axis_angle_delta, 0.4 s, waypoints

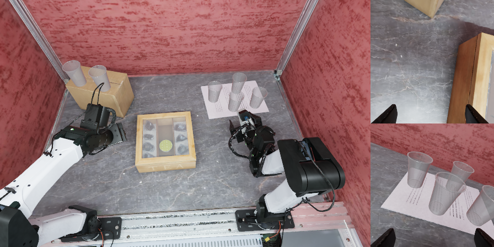R 372 -273 103, 97 15 -19, 20 -93 30, 82. L 299 230 132, 53 -4 -85, 22 -96 18, 72. Camera -114 -22 821, 55 -2 -83, -5 -100 -1

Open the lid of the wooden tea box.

right position: -1.4 4.8 0.3; rotation: -0.54 -0.22 0.82 23.3; gripper: 7.4
left position: -2.9 -4.3 0.2; rotation: 0.40 0.81 -0.43 13.3; gripper: 6.3
